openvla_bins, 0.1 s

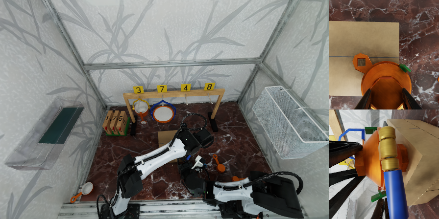R 78 263 737, -37 -56 74, 10 76 64, 0. L 107 198 746, -2 20 98, 99 -12 4, 42. Camera 869, -3 -65 -76

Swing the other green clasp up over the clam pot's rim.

129 127 128 128 128 128 0 128 128 128 128 128 128 0
